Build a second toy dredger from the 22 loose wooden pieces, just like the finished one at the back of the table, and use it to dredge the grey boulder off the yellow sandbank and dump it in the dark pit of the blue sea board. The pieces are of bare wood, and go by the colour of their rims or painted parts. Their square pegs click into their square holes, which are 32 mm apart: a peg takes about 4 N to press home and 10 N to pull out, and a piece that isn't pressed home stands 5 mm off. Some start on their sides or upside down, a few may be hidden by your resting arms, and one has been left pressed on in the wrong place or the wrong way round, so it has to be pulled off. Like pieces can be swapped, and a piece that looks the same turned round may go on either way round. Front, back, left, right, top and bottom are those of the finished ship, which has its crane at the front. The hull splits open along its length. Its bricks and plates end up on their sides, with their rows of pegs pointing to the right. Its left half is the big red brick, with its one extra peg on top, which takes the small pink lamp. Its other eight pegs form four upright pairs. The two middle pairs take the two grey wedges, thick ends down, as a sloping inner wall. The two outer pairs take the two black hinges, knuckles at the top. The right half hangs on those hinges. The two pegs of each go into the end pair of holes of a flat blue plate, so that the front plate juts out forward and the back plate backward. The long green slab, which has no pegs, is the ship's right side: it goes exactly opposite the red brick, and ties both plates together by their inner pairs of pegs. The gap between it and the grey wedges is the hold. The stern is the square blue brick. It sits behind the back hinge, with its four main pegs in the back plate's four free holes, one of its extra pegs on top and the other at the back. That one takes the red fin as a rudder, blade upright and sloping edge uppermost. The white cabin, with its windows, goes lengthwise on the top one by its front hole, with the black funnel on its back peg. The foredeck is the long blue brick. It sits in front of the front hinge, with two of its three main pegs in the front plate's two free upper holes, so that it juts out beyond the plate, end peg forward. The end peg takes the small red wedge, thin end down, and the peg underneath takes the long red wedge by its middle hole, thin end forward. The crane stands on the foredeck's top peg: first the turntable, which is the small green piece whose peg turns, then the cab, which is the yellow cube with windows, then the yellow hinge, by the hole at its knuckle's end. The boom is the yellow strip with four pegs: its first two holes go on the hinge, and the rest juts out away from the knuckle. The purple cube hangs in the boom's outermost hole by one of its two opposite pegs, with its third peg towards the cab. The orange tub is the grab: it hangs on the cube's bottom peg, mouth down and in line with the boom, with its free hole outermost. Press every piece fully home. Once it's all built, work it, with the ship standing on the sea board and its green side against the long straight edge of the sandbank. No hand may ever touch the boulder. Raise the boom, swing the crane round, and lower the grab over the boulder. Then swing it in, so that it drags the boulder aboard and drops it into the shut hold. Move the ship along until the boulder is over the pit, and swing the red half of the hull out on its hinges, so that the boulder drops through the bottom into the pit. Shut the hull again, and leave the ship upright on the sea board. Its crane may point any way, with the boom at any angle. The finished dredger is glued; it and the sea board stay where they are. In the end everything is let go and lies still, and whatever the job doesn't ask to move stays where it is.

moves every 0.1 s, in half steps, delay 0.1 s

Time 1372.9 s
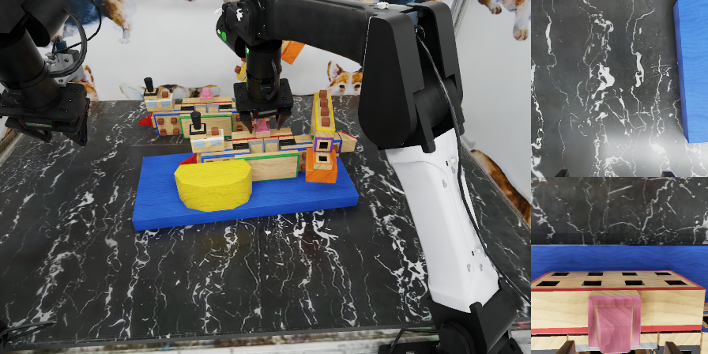C541 R499592399498596528599498515051 L419582366489595531599511501051

R536360512527504512500
R554364508527504512500
R570366511528504511500
R585358510531504514500
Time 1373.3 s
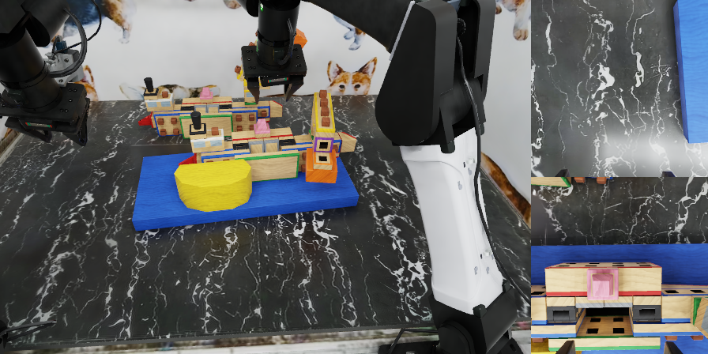C541 R504578397495594533599501514051 L419582366489595531599511501051

R598348503537504513500
R603348494540502513500
R596378487534500508500
R586408489530500504500
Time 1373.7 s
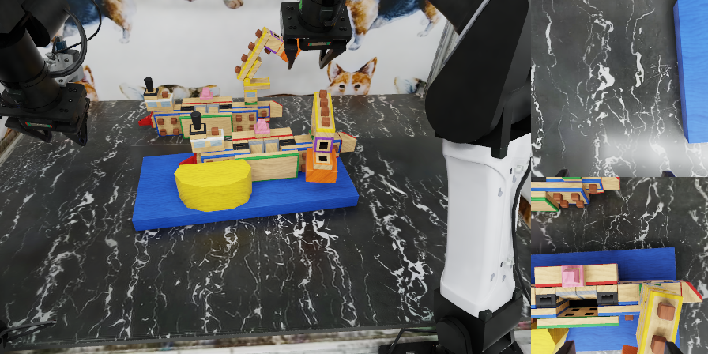C541 R522557393490589545599506510051 L419582366489595531599511501051

R578428492524500501500
R552448500520498500500
R555448498523498500500
R562450488521500498500
